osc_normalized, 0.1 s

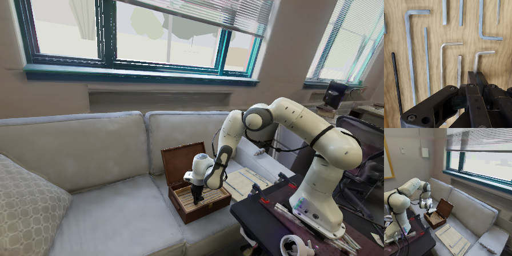R 434 275 75, -7 -5 -100, -100 7 7, 3. Camera -196 864 991, 73 -53 -43, -52 -84 16

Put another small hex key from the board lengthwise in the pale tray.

[0.000, 0.001, -0.003, 0.000, 0.000, 0.000, 1.00]
